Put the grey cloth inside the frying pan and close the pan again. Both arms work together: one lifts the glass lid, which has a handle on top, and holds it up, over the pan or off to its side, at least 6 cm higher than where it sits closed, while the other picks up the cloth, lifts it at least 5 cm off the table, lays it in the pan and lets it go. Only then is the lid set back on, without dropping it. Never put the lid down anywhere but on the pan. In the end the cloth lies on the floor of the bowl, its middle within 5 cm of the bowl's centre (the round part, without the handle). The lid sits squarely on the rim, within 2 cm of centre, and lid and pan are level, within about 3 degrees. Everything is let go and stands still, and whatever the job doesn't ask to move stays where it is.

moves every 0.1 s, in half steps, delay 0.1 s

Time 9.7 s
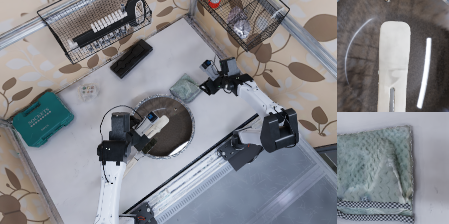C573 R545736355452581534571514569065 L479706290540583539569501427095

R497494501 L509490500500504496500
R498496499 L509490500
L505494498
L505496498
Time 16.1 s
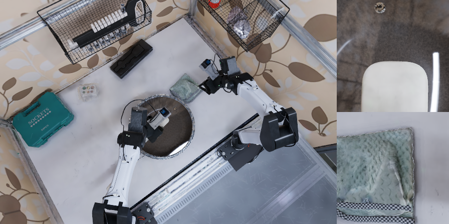C573 R544736356451581533571515569065 L490726301543582537567499426038

R462536546 L511382514538504489490
R462528551505504502500 L513356515545506487490
R472512542508504501500 L515358515543506486490
R478514539508506501500 L511342505548506486490
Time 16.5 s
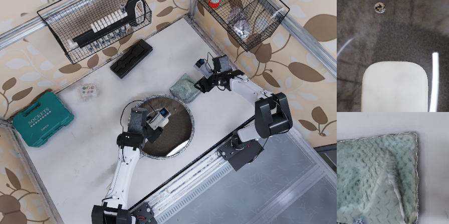C573 R539743361451582529569516570065 L489724300542582539567501426038

R487506525508506501500 L512358508545506487490
R486520527506506501500 L504344495549504489490
R484528526504506500500 L500338489551502490490
R488526521 L501356492546504490490
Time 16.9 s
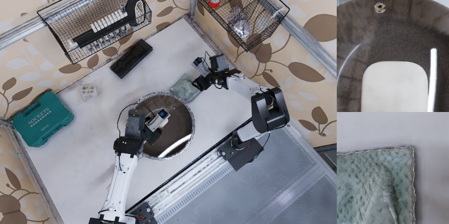C573 R537746364451581531569515570065 L489716298542579544567505426038

R491526516 L479364497544496489490
R493524516504504500500 L455374504543490491490
R492532514 L437376505543484493490
R495538506 L418380512542480495490
